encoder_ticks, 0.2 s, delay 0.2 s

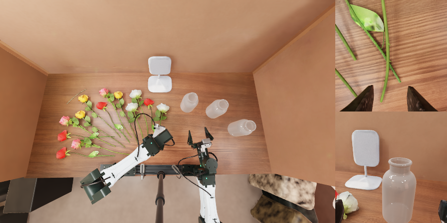R joints 5 1 2 0 -8 -2, 237 -210 214, 98 21 4, 21 -98 2, 91. L joints -54 87 61 -55 -5 -38, 186 18 123, 18 -6 -98, -27 -96 1, 35. Camera 149 -7 998, 24 -4 -97, 1 -100 4
2109,2064,2072,2049,1962,2022,91,1433,3040,2747,1427,1997,1618,35

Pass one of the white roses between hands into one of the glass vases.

2109,2064,2072,2049,1962,2022,91,1445,3114,2643,1593,2000,1638,34
